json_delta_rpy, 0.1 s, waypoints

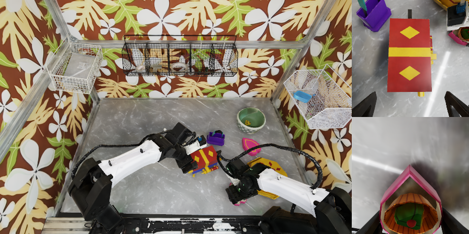R 128 -216 16, -1 -1 -100, 35 -94 0, 71. L 253 -4 138, 18 -52 -84, -93 -37 3, 92. Camera -117 59 888, 63 0 -78, 0 -100 0

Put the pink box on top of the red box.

{"right": {"position": {"x": 1.7, "y": 1.8, "z": 9.8}, "rotation": {"roll": 0.3, "pitch": -0.1, "yaw": 0.6}, "grip": 0.70}, "left": {"position": {"x": -19.3, "y": 19.2, "z": 9.9}, "rotation": {"roll": 0.2, "pitch": -0.4, "yaw": 0.2}}}
